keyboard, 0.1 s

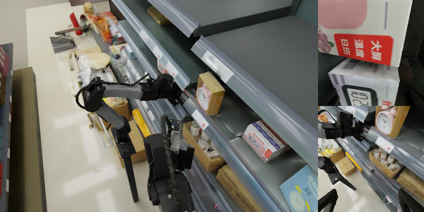R 49 580 375, 24 49 84, 96 -1 -27, 92. L 140 773 820, 80 41 43, 37 -91 17, 91. Camera 823, 0 73 68, 100 0 0

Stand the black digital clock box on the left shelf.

L> a1 r3 z2
